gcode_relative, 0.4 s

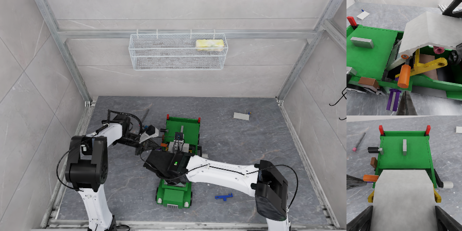R 281 49 164, 74 -10 -66, -13 -99 0, 84. L 350 139 112, -1 -88 -48, -100 -2 6, 0. Camera -111 65 899, 63 0 -78, 0 -100 0

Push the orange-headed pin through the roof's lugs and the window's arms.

T1 G91 G1 X-1.7 Y-0.5 Z3.7 A0.2 B0.4 C0.0 S42.5
T2 G91 G1 X1.5 Y10.0 Z23.8 A3.5 B-1.1 C-2.2 S0.0
